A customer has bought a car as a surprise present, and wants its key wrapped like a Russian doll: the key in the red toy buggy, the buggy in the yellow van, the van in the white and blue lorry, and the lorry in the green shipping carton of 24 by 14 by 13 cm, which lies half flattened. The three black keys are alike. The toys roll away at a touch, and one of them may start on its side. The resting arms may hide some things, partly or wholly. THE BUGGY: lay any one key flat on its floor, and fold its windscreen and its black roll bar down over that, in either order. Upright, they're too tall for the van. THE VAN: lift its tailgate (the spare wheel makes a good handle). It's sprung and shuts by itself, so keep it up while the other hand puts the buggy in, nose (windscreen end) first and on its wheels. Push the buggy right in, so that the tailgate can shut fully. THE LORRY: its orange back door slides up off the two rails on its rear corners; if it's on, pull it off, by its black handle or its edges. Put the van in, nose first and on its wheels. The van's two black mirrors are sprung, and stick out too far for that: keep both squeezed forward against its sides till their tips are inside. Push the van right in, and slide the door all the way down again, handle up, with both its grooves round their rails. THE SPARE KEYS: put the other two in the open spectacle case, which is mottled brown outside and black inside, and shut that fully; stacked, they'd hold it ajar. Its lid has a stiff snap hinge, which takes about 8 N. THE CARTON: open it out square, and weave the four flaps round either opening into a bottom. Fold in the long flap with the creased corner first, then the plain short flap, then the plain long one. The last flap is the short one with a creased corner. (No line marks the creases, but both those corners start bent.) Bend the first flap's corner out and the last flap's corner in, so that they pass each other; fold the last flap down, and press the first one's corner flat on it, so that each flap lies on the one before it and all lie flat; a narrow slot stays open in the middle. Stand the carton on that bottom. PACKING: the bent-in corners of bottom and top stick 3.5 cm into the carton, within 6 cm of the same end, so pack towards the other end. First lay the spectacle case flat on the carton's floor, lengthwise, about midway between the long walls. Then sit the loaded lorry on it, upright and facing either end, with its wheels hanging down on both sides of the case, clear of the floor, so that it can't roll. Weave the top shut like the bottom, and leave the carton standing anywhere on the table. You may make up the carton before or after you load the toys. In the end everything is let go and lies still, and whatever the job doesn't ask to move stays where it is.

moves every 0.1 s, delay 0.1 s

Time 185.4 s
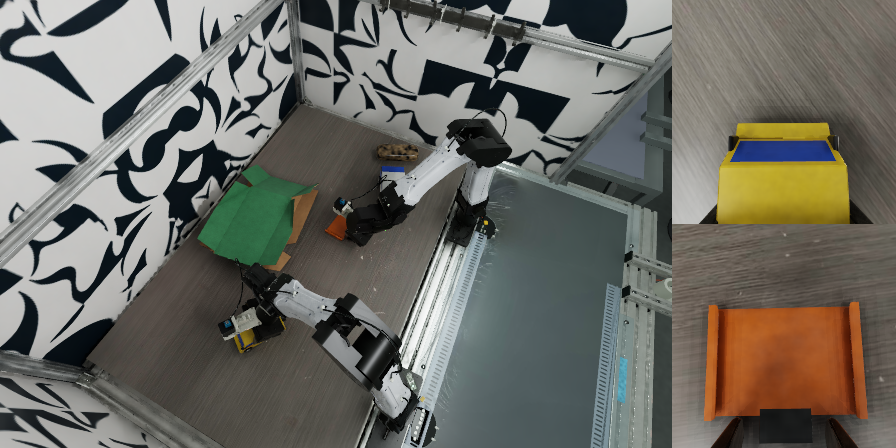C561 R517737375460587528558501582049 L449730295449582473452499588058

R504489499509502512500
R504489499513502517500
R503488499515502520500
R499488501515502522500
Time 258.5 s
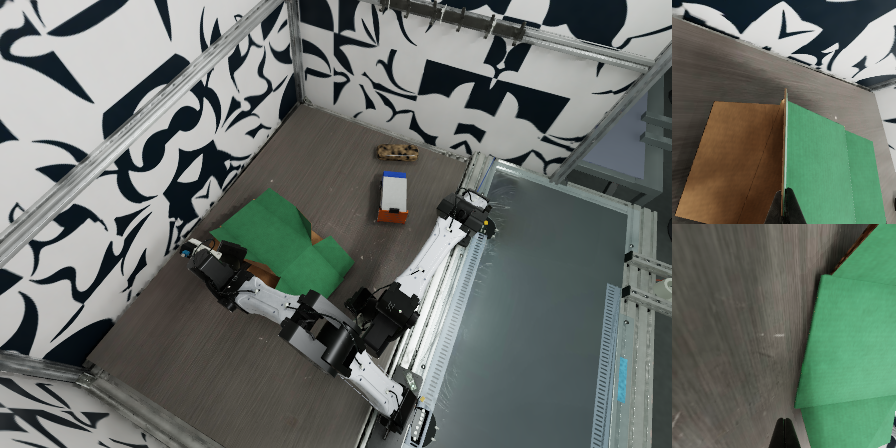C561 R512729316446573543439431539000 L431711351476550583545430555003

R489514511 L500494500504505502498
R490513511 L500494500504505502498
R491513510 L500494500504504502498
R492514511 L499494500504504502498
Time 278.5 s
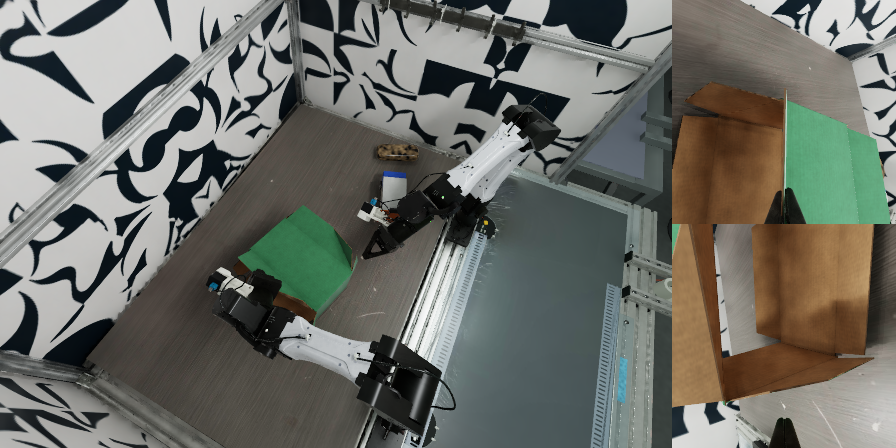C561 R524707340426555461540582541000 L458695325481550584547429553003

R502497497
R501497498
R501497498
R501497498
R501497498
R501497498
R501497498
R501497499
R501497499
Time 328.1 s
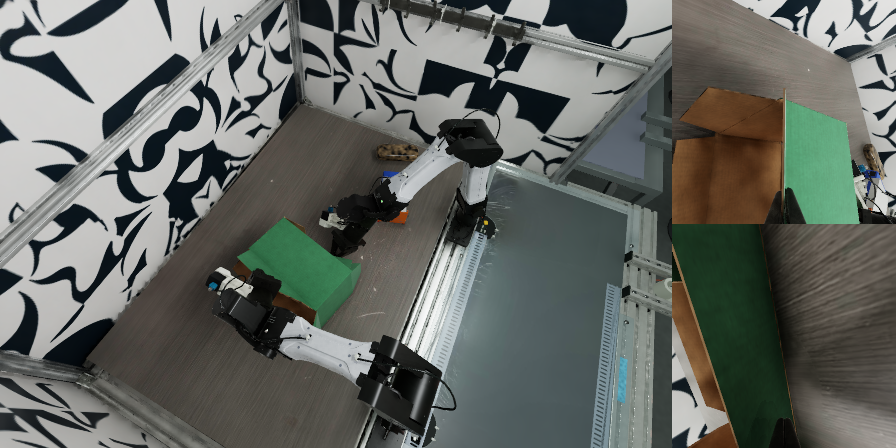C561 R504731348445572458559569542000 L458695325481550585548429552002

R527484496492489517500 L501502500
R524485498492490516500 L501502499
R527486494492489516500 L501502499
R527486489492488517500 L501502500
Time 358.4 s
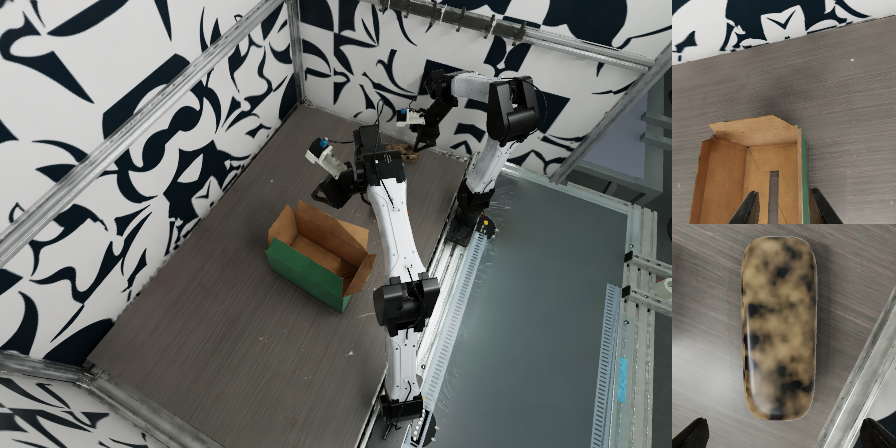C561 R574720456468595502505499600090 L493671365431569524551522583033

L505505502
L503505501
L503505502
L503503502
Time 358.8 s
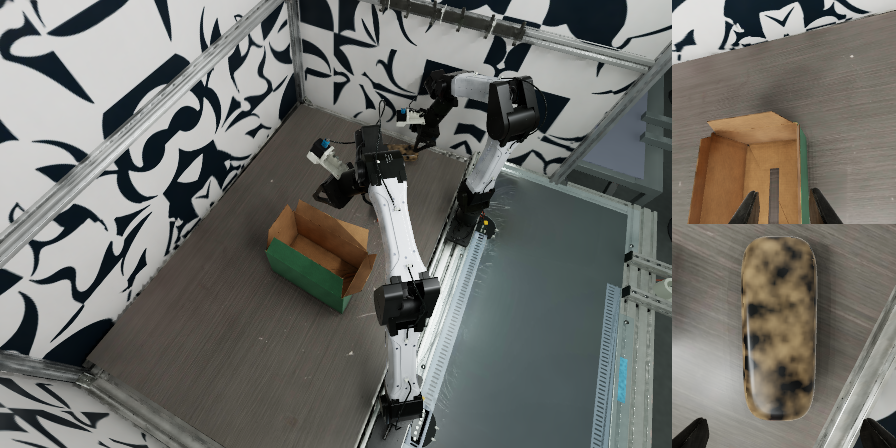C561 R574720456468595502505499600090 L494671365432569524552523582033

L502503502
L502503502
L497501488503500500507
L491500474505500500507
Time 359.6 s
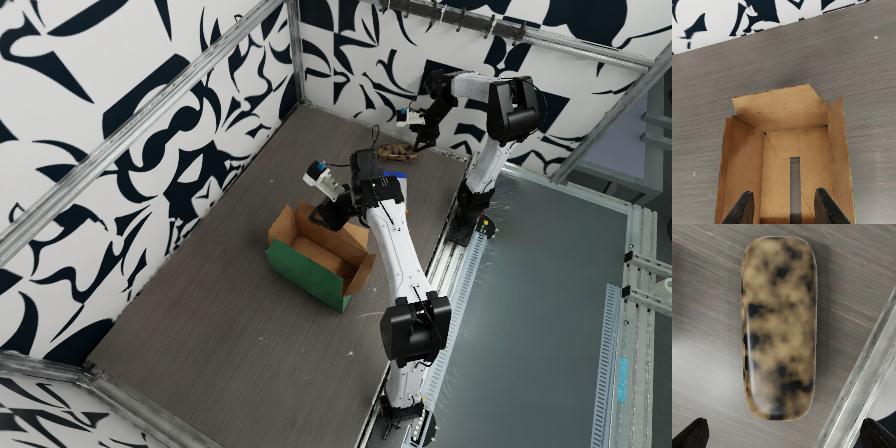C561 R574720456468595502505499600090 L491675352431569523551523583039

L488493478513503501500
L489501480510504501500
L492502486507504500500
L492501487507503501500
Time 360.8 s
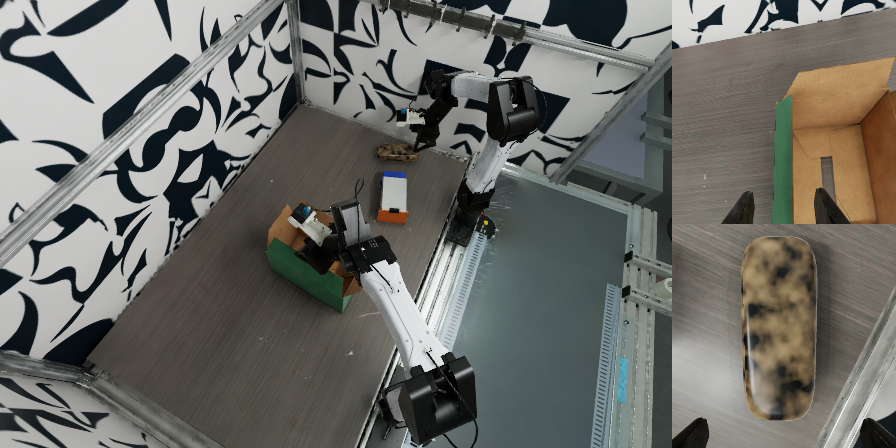C561 R574720456468595502505499600090 L484682333431565531552515584039

L498496497504502500500
L498496497504502500500
L498498496504502500500
L498499496504502500500
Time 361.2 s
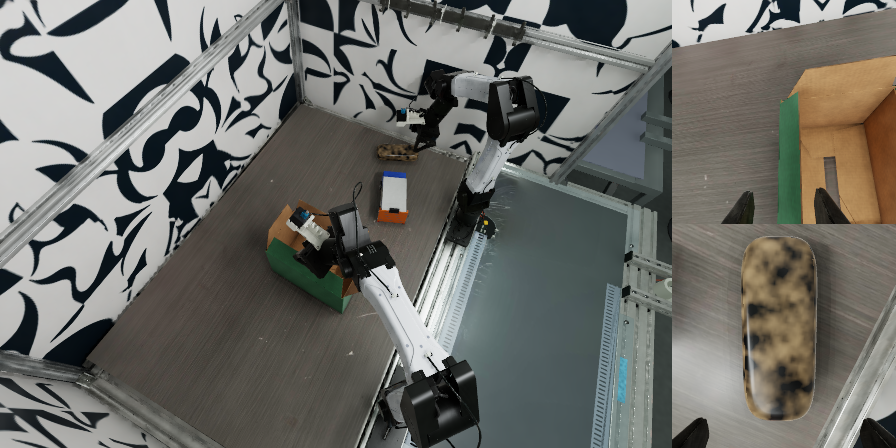C561 R574720456468595502505499600090 L483683331431565532552515584039

L499496499504502500500
L499494501504502501500
L500493502504502501500
L500493501504501500500
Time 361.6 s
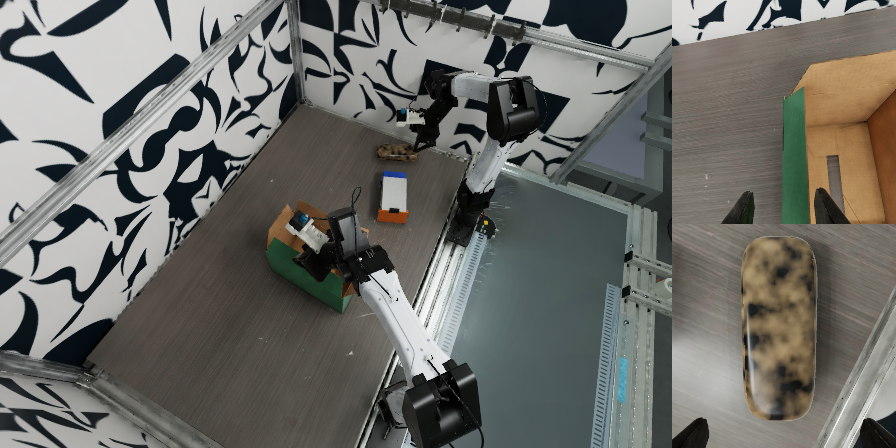C561 R574720456468595502505499600090 L483684330431565532553515584039

L500493501503501500500
L500493501503501500500
L500493501503501500500
L500493501503501500500
L500493501503501500500
L500493501503501500500
L499494501503501500500
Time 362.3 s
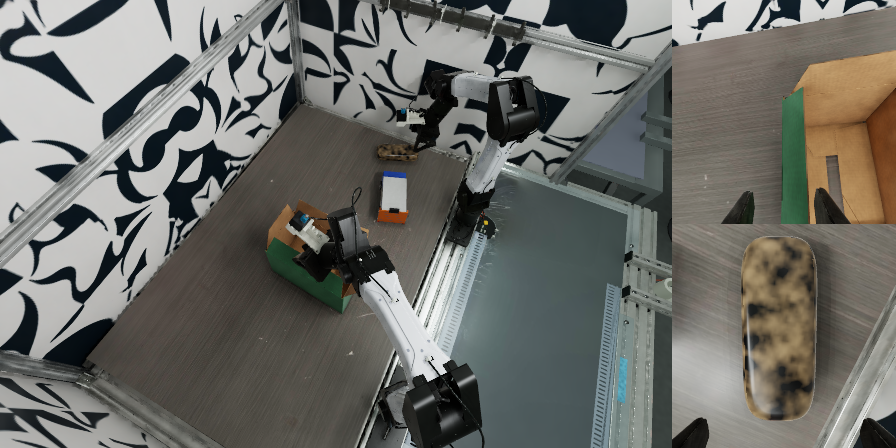C561 R574720456468595502505499600090 L483684330431565532553514584039

L499496502
L499498502
L500499502
hold
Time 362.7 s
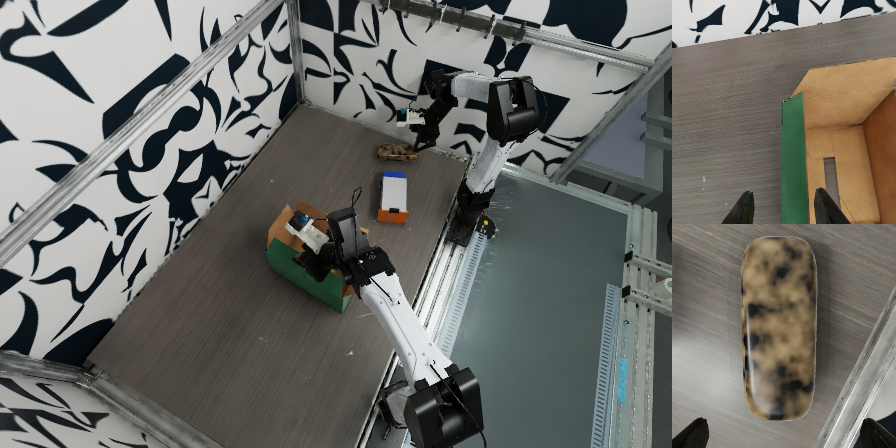C561 R574720456468595502505499600090 L483683330431564534553512584039

hold
L500508502
L499517503499500500500
L500527503
L500531503497500499500
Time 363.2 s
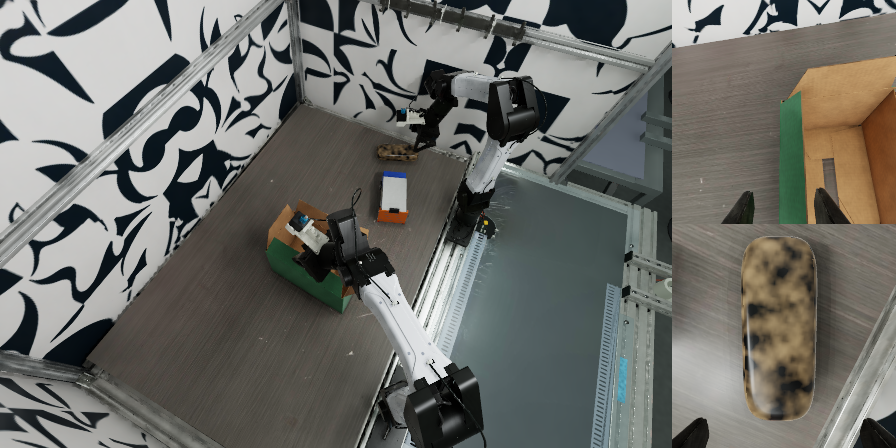C561 R574720456468595502505499600090 L483684331431564535553512584039

L499533504497500499500
L499534506
L499527505
L499518504
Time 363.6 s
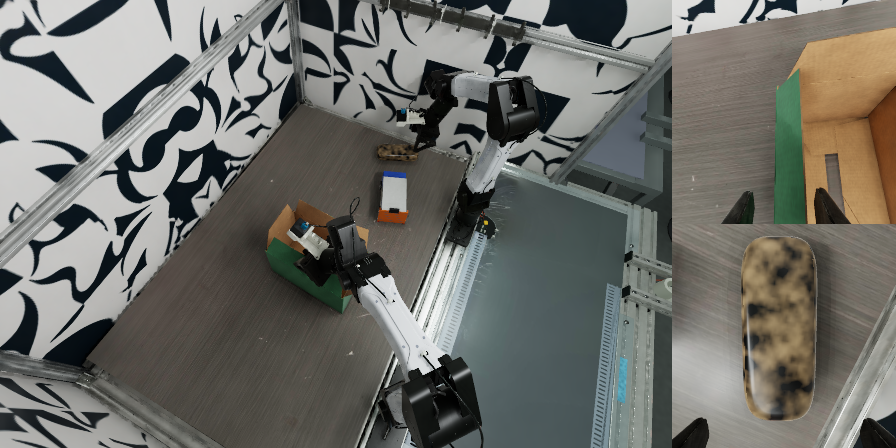C561 R574720456468595502505499600090 L483691331432565534553513584039

L499510504
L500508503
L498509499498500500482
L497510496497499499482
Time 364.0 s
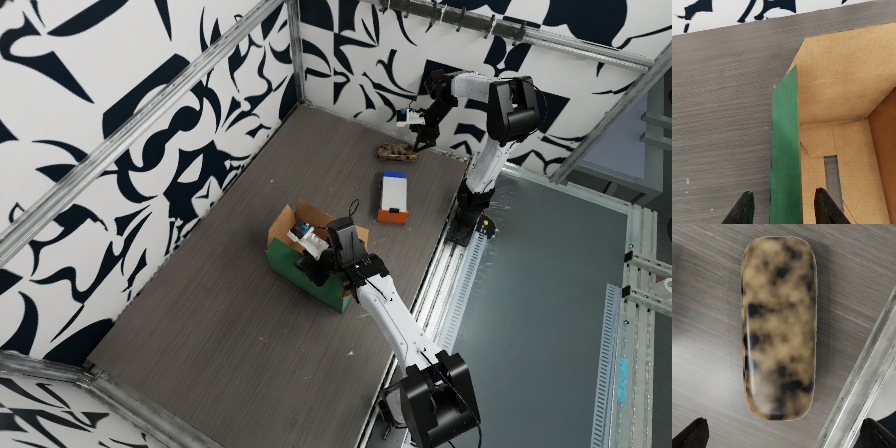C561 R574720456468595502505499600090 L483693332431564534553512584036

L496510495497499499468
L496510494497500499477
L497509493497500499493
L500513493497501498500
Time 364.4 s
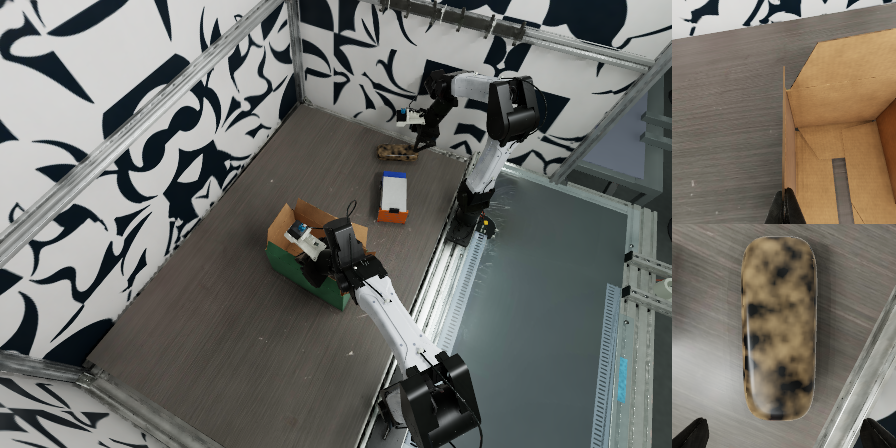C561 R574720456468595502505499600090 L481692331430563534552513584002

L499513492503501494500
L498513491509501491500
R491512500 L498513491513501488498
R481523500 L500513495515502486498
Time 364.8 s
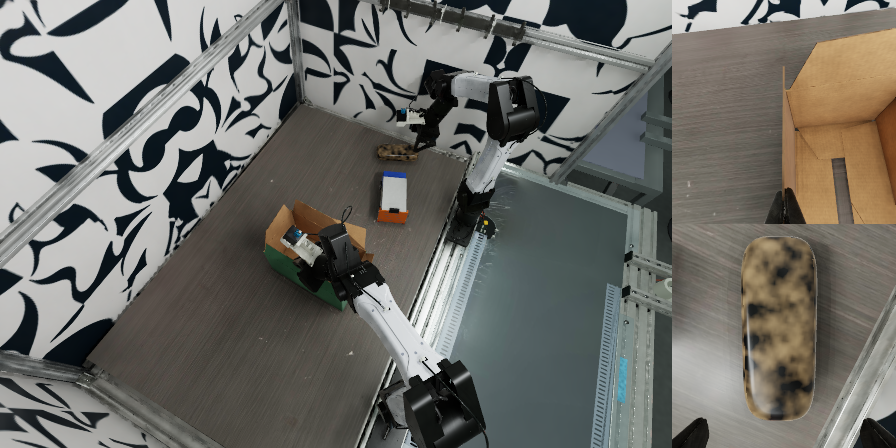C561 R573720456468595503505499600090 L479693328433564538553506585002

R481525499 L504513500512502488498
R483529497 L505513502514502487498
R487528500 L505513502515502486498
R491522501 L504513501512502488498
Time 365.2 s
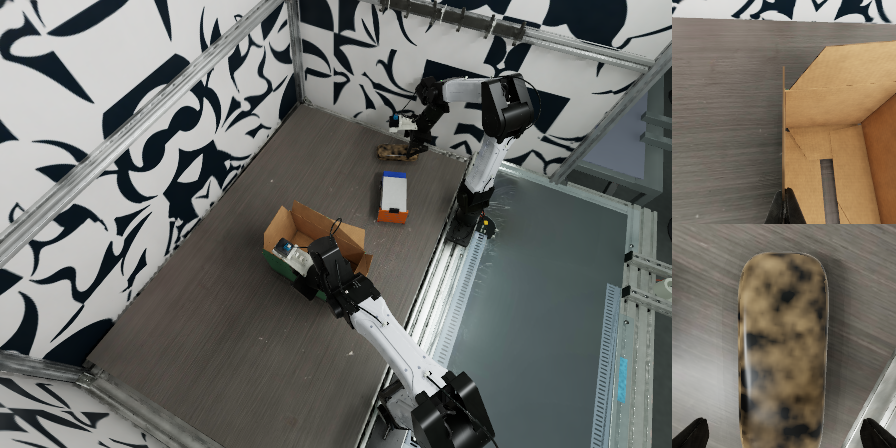C561 R568727455467595501504500600090 L478693326439563547553488584003

R493522501 L504514501513502488498
R496520501 L505514501513502488498
R497520500 L504514500512502488498
R498516498 L503515500513502487498
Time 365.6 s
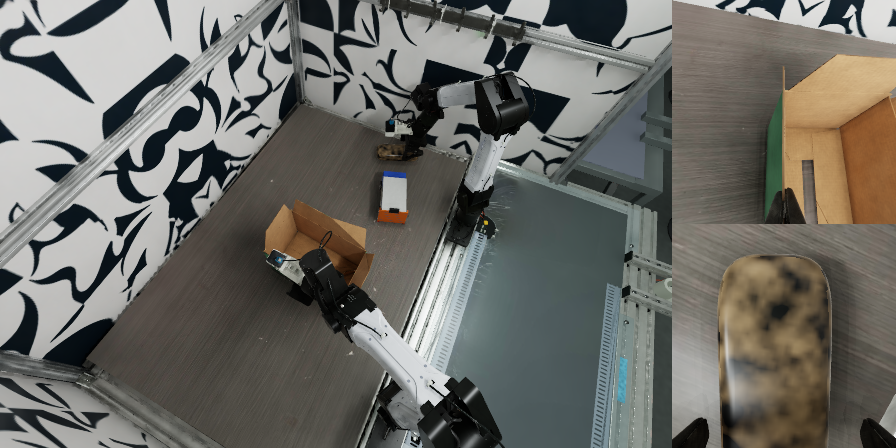C561 R566732456467594502505499600090 L477693325445561557551471581003

R498510498 L503515500516502486498
R499506498 L503515498518502484498
R500505496 L503515498519503484498
R501505495 L503515500519503484498
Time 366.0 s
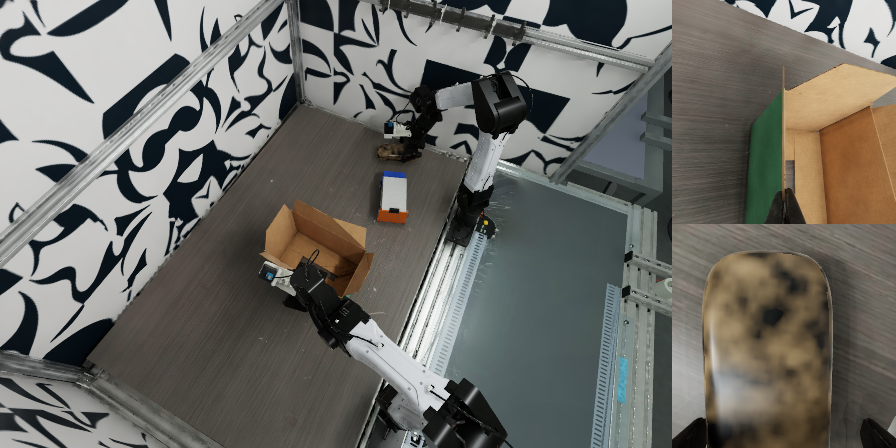C561 R565734457467594503505498600090 L476694324451555567547452574003

R501505494 L504515501520504484498
R501505494 L505514501517504485498
R501505494 L505513502515504487498
R501505494 L505512503512504489498
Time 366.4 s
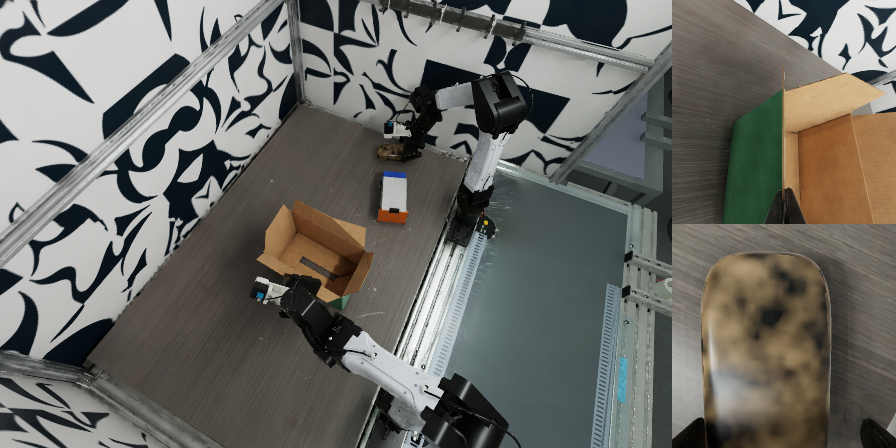C561 R565734457467594504505498600090 L475695322457548577541434564003

R501505495 L506511504511504490498
R500503497 L506510504507503492498
L506509504504503494498
L505509504502503495498
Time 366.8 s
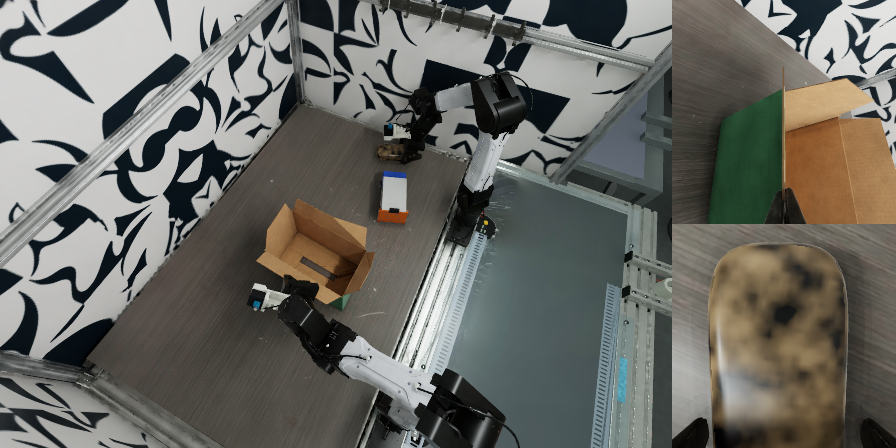C561 R566736456468595502505499600090 L475696322460541582537425555003

L505509503501502496498
L504509502500502496498
L504509502500502496498
L504509502500502496498
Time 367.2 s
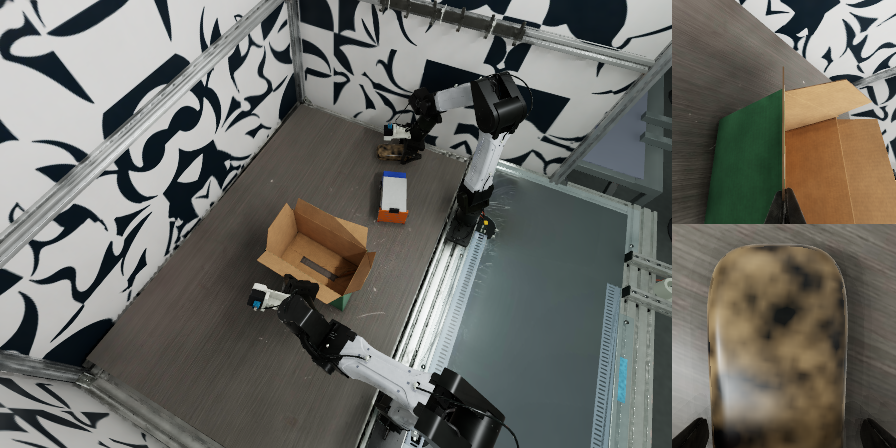C561 R565736456468595503505499600090 L475696322461541583536424554003

L504509502500502496498
L504509502500502496498
L504509502500502496498
L504509502500502496498
L504509502500502496498
L504509502500502497498
L504508501499501497498
L504508500
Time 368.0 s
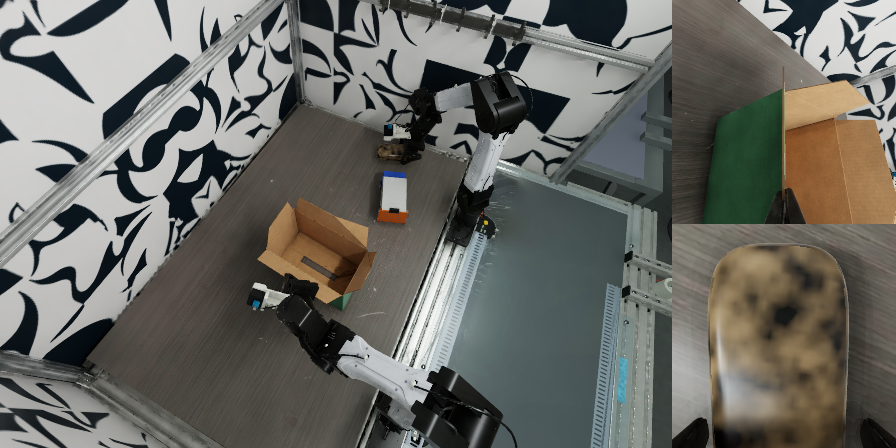C561 R565736456468595503505499600090 L475696323463540584536423553003

L504508499
L504508499
L504508499
L504508499
L504508499
L504508499
L503507499
L503507499
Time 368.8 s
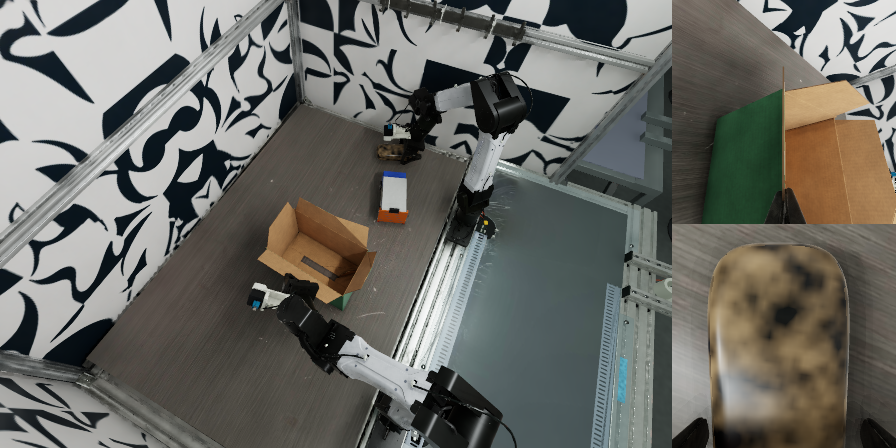C561 R565736456468595502505499600090 L475696323463540584536423552003

L502507499
L502507499
R500500500500500500460 L502507498498500498528
R500500500500500500460 L502507498498500498528
R500500500500500500476 L501505499499500498519
R500500501500500500486 L498496501
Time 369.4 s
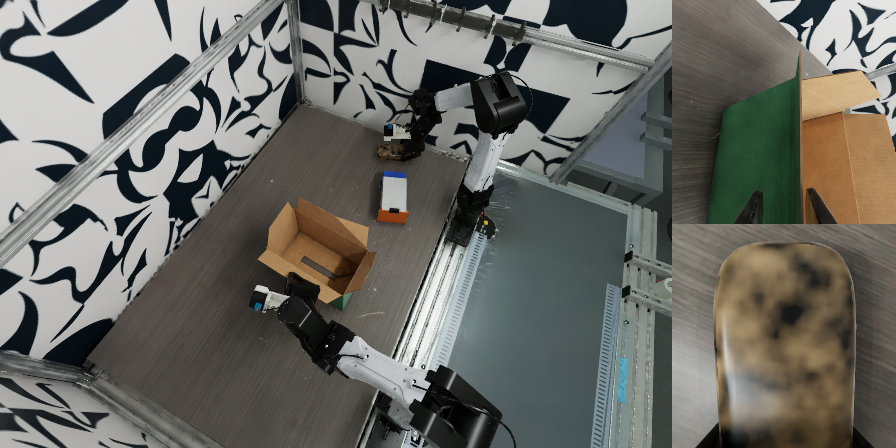C561 R566736455468595502505500600062 L477700322465543583533423554029

R500500501501500500486 L496492502502500503500
R500500502501500500486 L496492502501500503500
R500485500 L494484494501500503500
R499470498500502499490 L491476485501500503500
R495456493501505498490 L489471480501500504500
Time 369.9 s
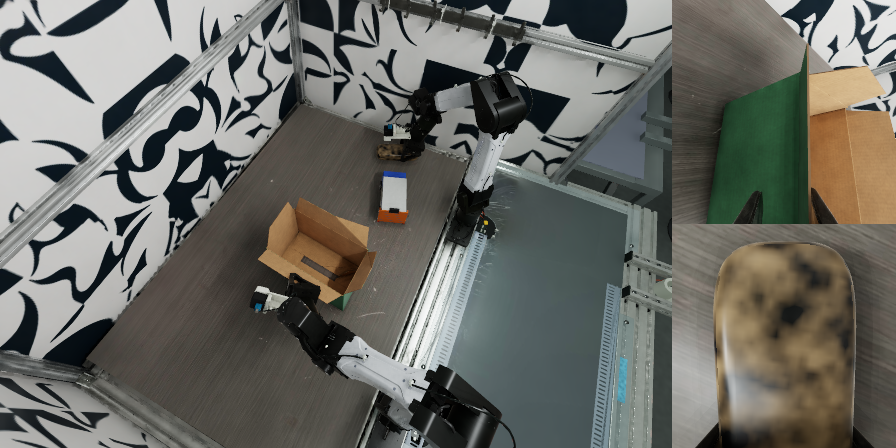C561 R566736455468595501505500600062 L477701321466545583531422555029

R491445490502508497490 L488463482502500506500
R487439489503510498490 L490461486502501507500
R491451493503510499490 L492467491502502507500
R492456489502510498490 L491468490502502507500
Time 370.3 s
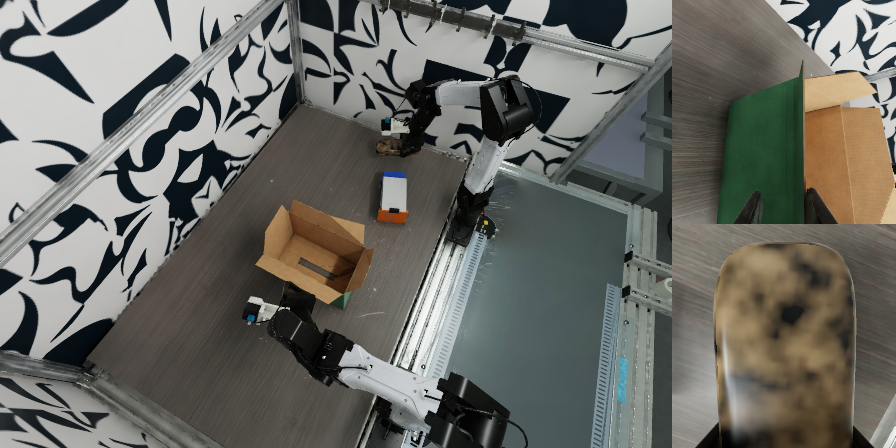C561 R563726451473596502509500600062 L475697315466545582529422555029

R492458485501511497490 L490467489502502507500
R487452481503511497490 L488462486502501508500
R488456488504509499490 L490463490502501509500
R488456486505509500490 L490462490502502509500
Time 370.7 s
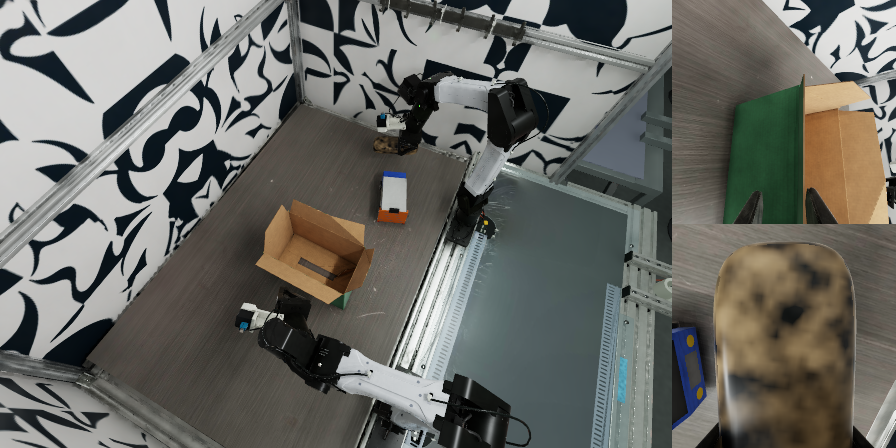C561 R559715445479598503517500599062 L473693310466546582528422556029

R488458483505509499490 L489463489502502508500
R484456477505509499490 L486460486502502508500
R487460483506508500490 L488465490502502508500
R488461483506508501490 L493474496501503507500
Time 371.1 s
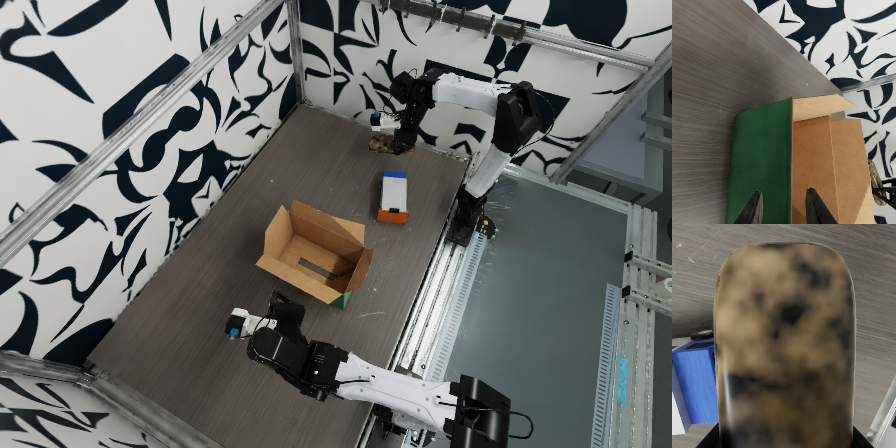C561 R555707438484598505521498598062 L470686305464545582529422555029

R487462481507508501490 L497482500501502506500
R482459476507507501490 L496484501501502505500
R485463481507506503490 L494482501501501506500
R486463482507507504490 L494482501501501507500
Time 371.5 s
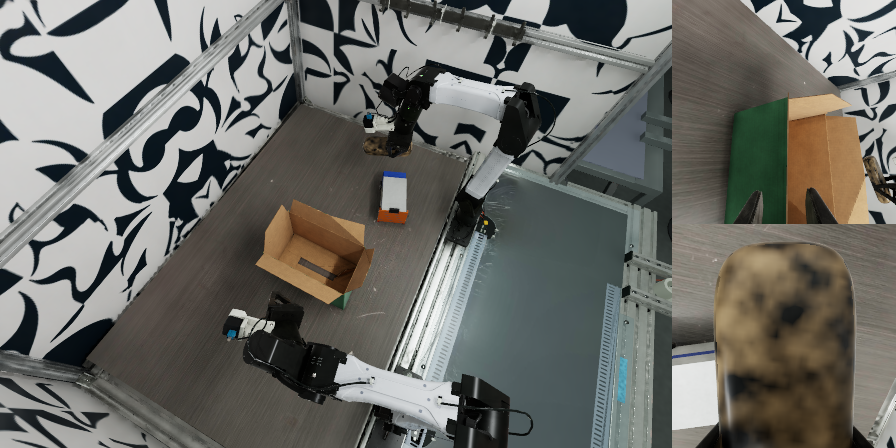C561 R549701429487599508524495597062 L471685305466545583529421555029

R487465480507507503490 L493481500501500508500
R482462476508507504490 L493480501501500508500
R484466481507505505490 L492480501501500508500
R485470482507506505490 L492480500501500508500
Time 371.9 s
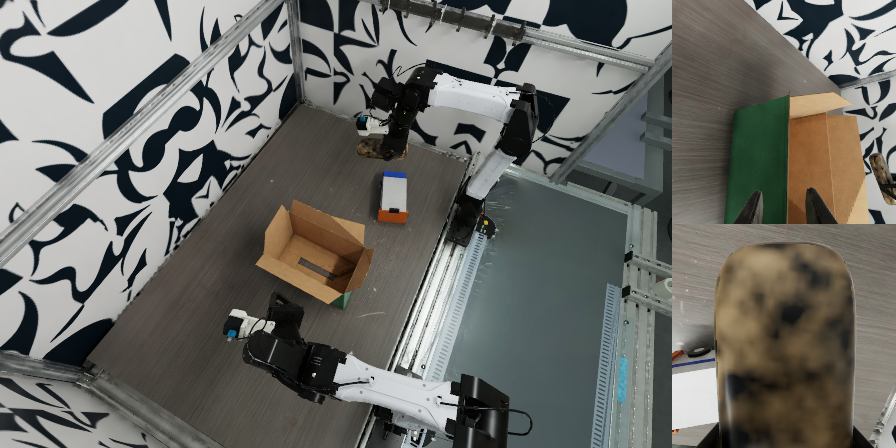C561 R544694420487598512525491596062 L471685305467545583529421555029

R485472481507506504490 L492480501501500508500
R480470476508506504490 L492480501501500508500
R481474481506505504490 L492480501501500509500
R482476482506506505490 L492480501501500509500
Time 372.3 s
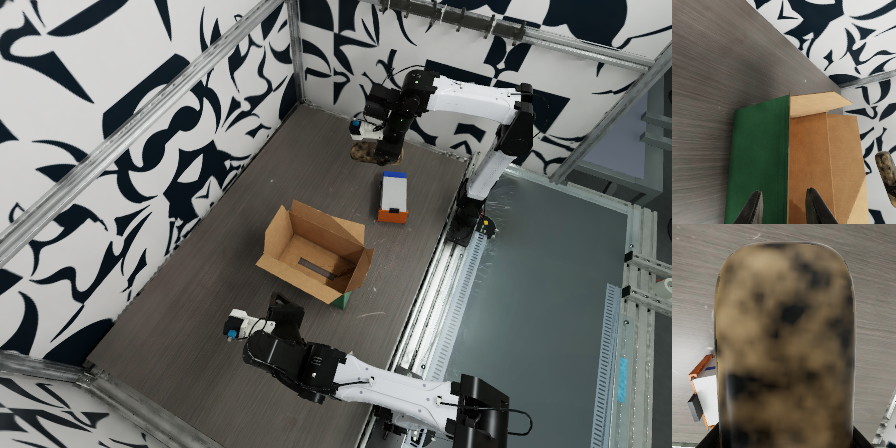C561 R538688410487598516525488596062 L471686305467546583528421555029

R483477482507506505490 L492480501501500509500
R479474478508505506490 L492480501501500509500
R481476481507504506490 L492480501501500509500
R481477482506505507490 L493481501501500508500
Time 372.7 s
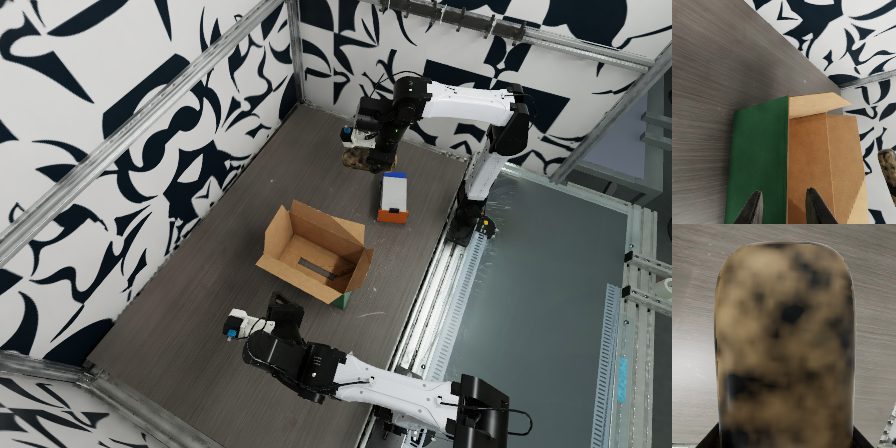C561 R533685402487597519526485595062 L471685305467545583529421555029

R481477482507506507490 L494485500501500506500
R477476477508505508490 L496491499501500504500
R481478482507504509490 L498495499
R481479483506504510490 L498496499
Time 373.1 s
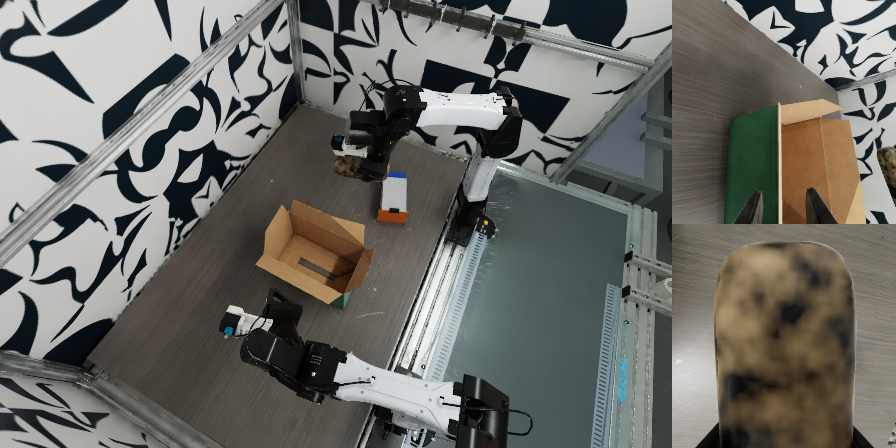C561 R526682391484596523526482595062 L469682305465543583533423554029

R480479483506505511490 L498495499
R473476477507505512490 L498495499
R477479481506504511490 L498496499
R478481481505504512490 L498496499
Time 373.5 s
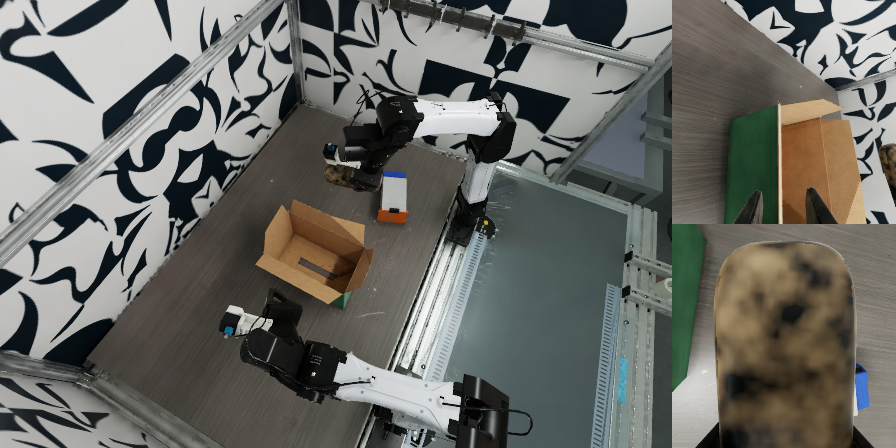C561 R520679381479594526527480594062 L469682305465543583533423554029

R478481483505505513490 L498496499
R473478478505505516490 L498496499
R476479481504505515490 L498496499
R475481481503506516490 L499496499
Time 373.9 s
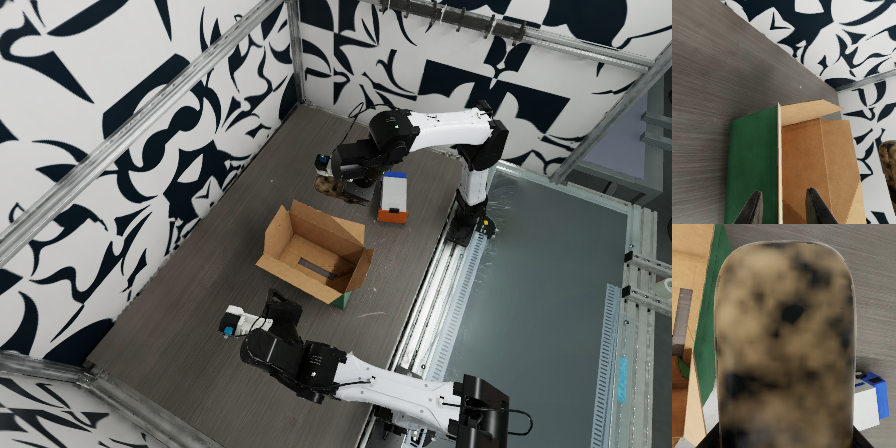C561 R514678372473592528529480594062 L469681305465543583533423554029

R473481481503507518490 L499496500
R468480476503507520490 L500497500
R472481480502506518490 L500497500
R470482480501507519490 L500497500
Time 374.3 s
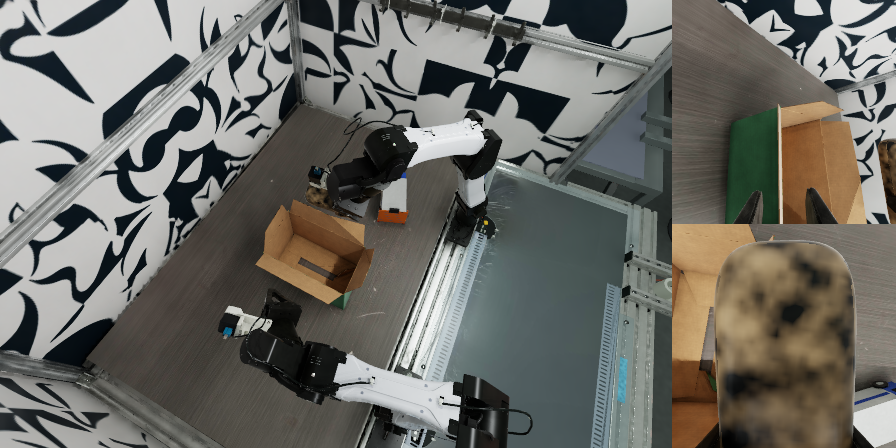C561 R508678362466590529532482593062 L469681305464543583534423554029

R469483480501510520490 L500497500
R465483475501511523490 L500497500
R471483480501509520490 L501497500
R473489482500512521490 L501498500
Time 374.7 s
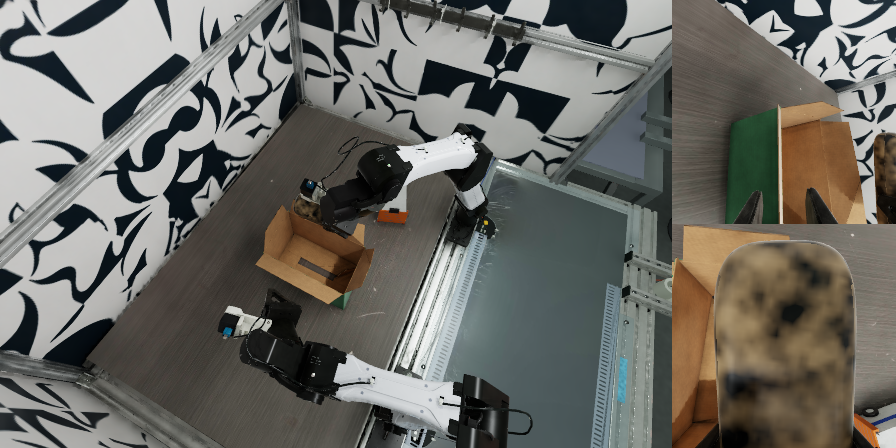C561 R501680352458586530538486591062 L469681305464542583534423554029

R473490487499515521490
R473489489499515522490
R476493492497513517490
R481495498496512512490
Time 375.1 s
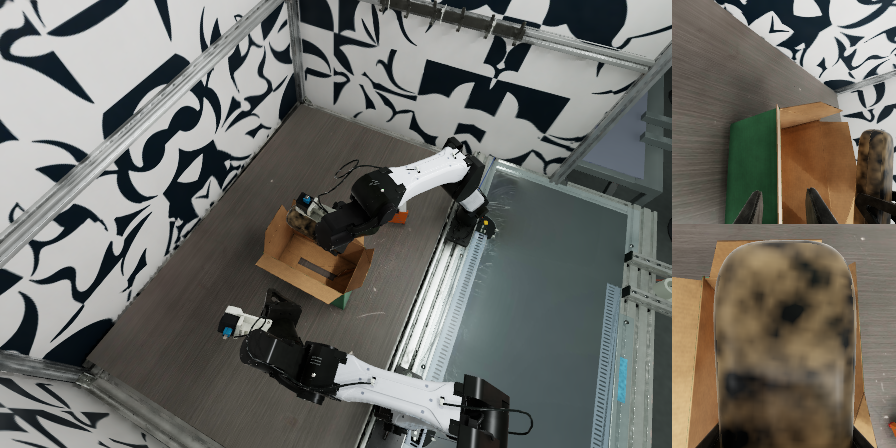C561 R496684345453582533547491588062 L469681305464542583534423554029

R483494504495511510490
R486490506496508509490
R490490507496506506490
R491492506496504504490
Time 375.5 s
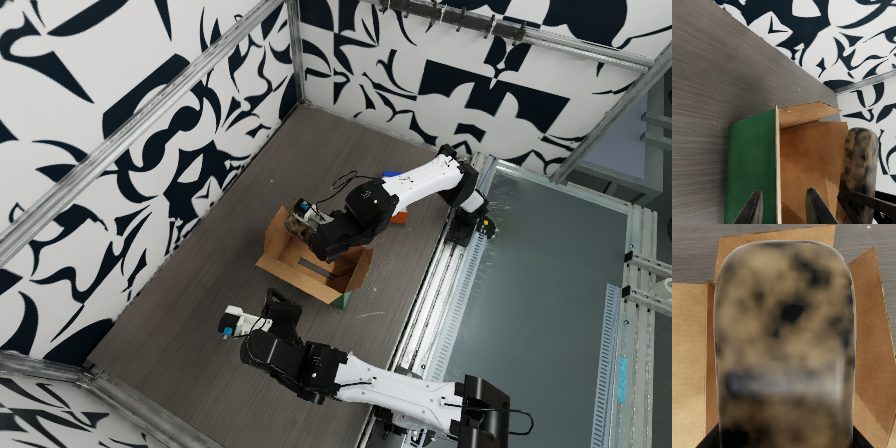C561 R494687343454582533553495585062 L469680305464542583534423554029

R491495506496503502490
R492495507496503502490
R493494507496503502490
R493494507496503502490
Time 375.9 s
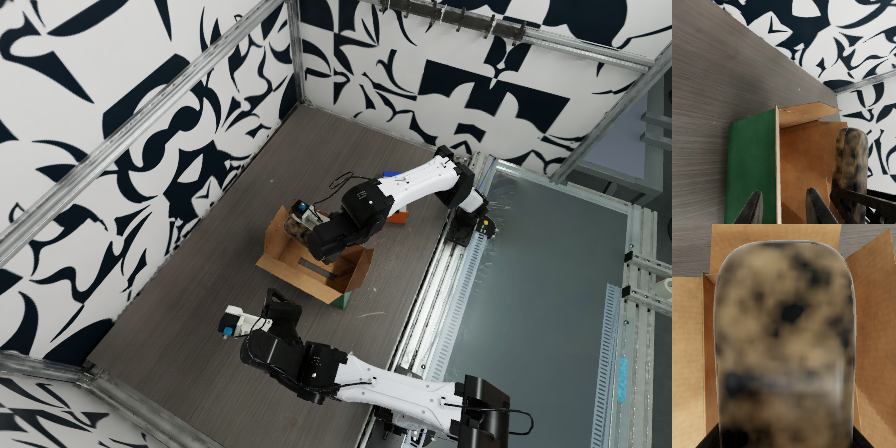C561 R494690343456585531554497584062 L469680305464542583535423554029

R493493507496502502490
R493492507498502502490
R493489507499502504490
R493488506500502505490
